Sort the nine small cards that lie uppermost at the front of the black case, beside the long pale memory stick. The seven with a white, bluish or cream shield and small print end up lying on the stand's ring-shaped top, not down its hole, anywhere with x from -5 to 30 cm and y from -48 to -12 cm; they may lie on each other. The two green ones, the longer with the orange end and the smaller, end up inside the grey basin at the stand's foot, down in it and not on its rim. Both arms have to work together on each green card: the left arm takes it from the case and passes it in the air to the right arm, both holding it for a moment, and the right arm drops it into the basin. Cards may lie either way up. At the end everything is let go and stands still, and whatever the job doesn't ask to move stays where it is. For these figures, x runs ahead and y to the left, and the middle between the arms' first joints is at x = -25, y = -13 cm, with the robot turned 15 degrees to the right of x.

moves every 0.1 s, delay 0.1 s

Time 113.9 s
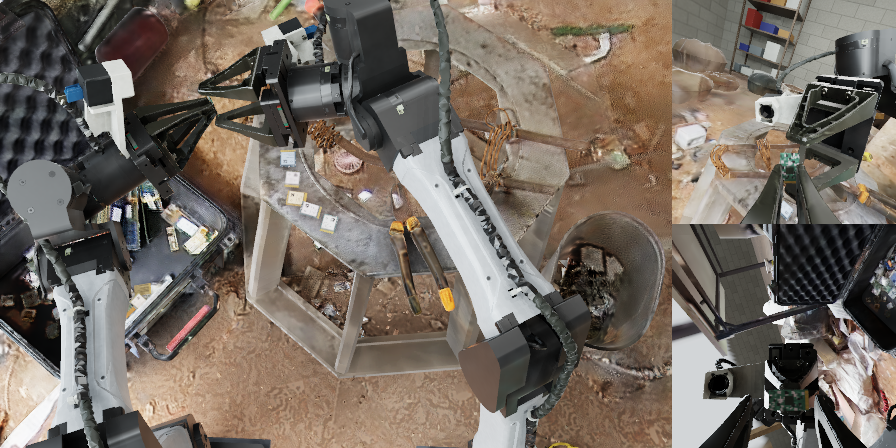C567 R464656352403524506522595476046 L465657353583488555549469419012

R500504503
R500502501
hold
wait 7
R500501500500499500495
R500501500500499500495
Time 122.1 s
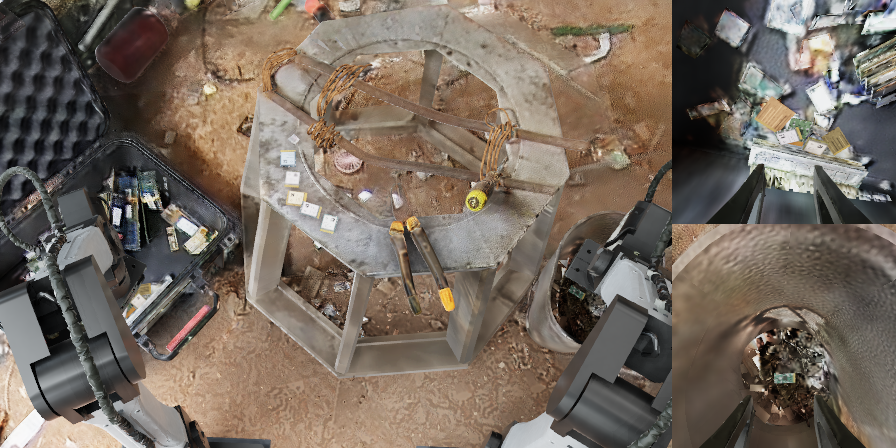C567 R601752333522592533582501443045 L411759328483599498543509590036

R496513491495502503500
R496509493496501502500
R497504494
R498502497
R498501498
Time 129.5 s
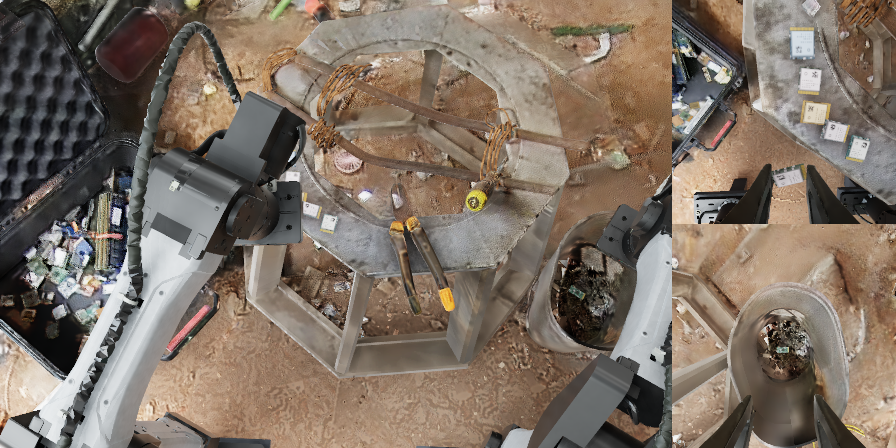C567 R600720331520594529581500442045 L482682329514593533599489490026

L555487489501527498500
L538499490498519500500
L525508493496514502500
L512510494495508503500
L506509495496505503500
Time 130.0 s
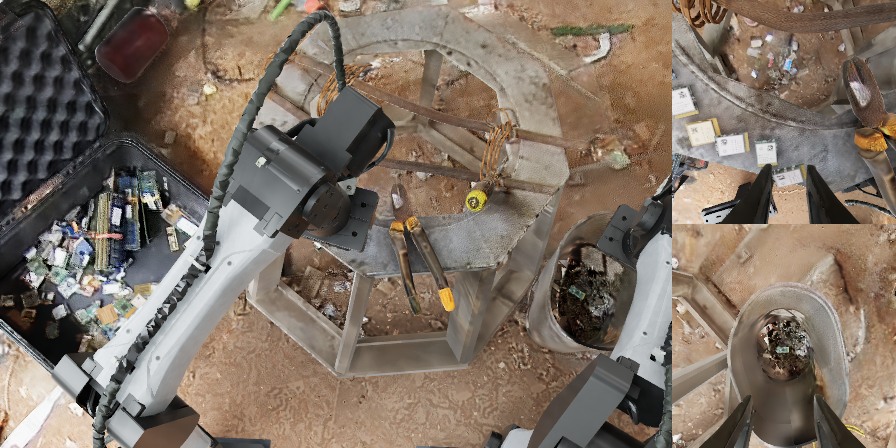C567 R600720331520594529581500442045 L500684327518596523593491463026

L503502495498503501500
L502497495
L502495495
L503494495
L503494495
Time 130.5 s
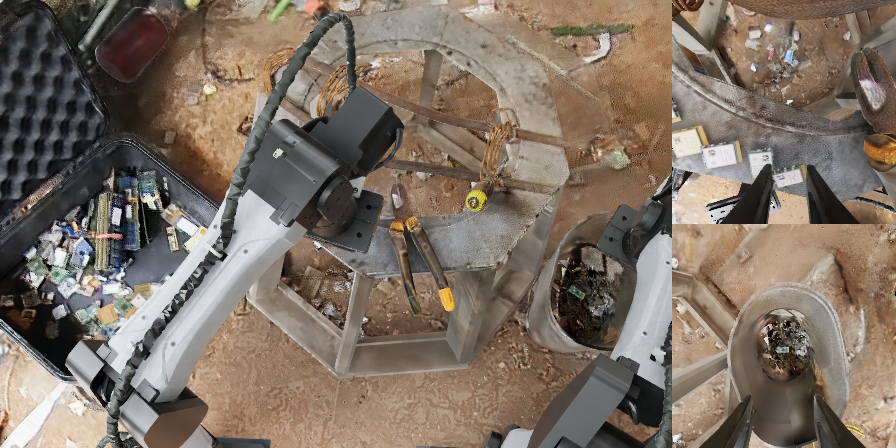C567 R600720331520594529581500442045 L500687327516597520592493462026

L503494496
L503494497
L502494498
L501494499
L501495500
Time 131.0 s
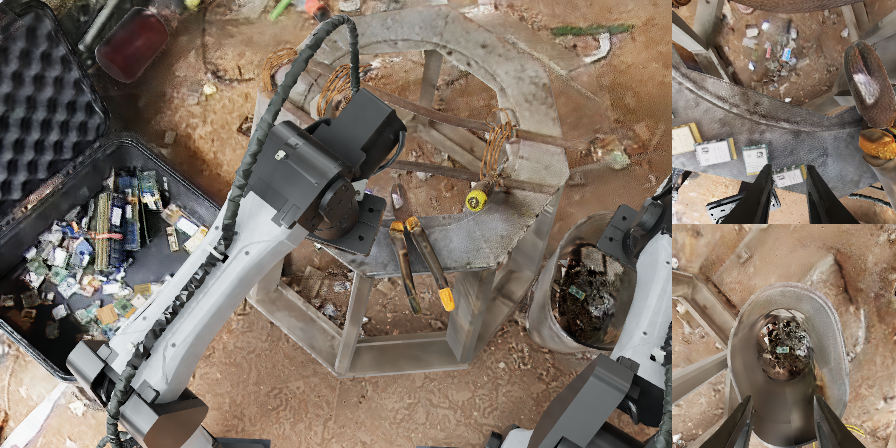C567 R600720331520594529581500442045 L501687326516597519592492461026

L500496500
L500497500
L500497500
L499498500
L499498499
hold
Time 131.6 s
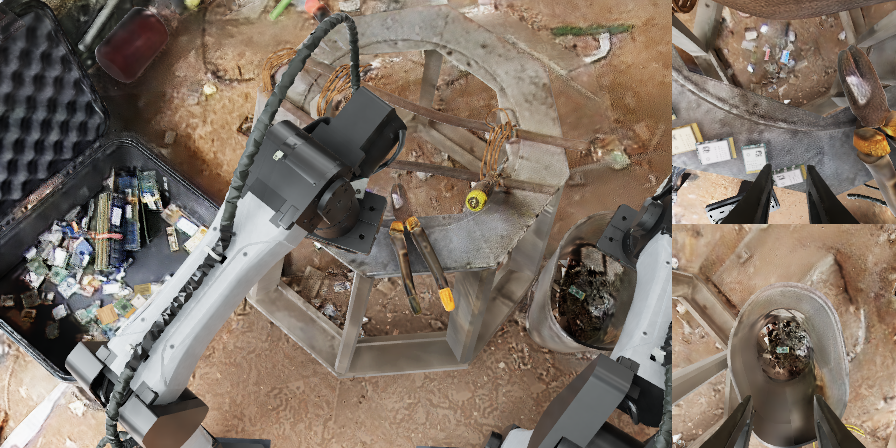C567 R600720331520594529581500442045 L501686326517597520592492461026

hold
hold
hold
hold
hold
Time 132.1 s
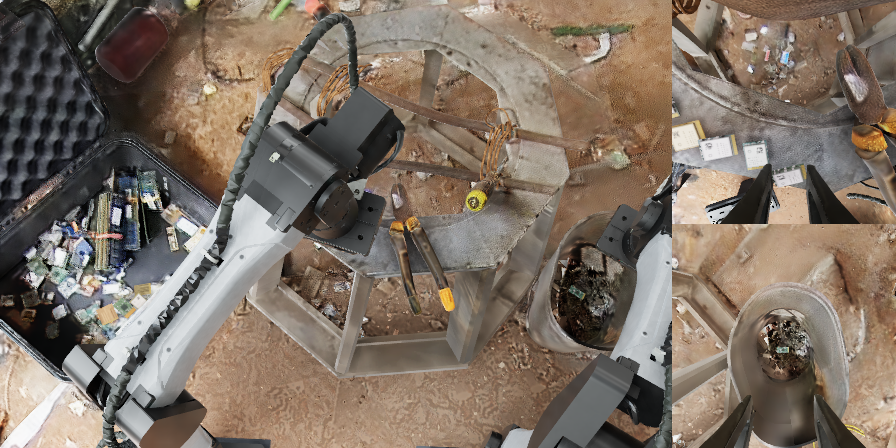C567 R600720331520594529581500442045 L501685326518596520591491460026

hold
L500502500499500500514
L500502500499500500511
L500501500500500500506
hold
hold
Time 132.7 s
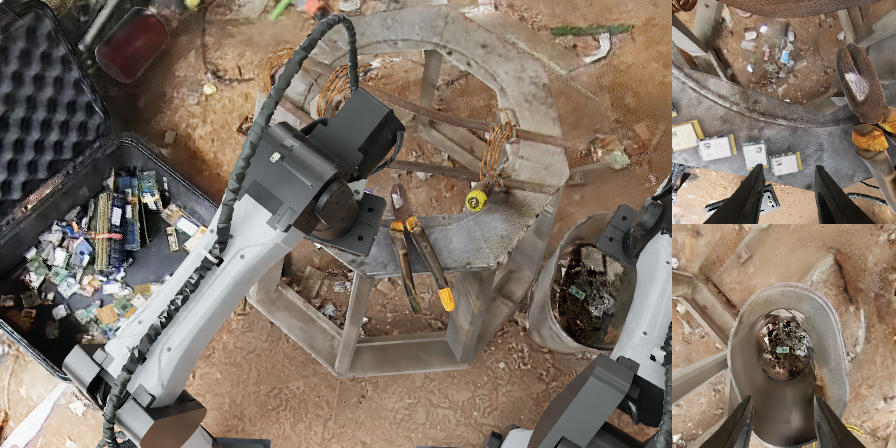C567 R600720331520594529581500442045 L501686326518596520591491460038

hold
L499490502504499497495
L498480502507499494495
L488475504509495493495
L478474506510491493500
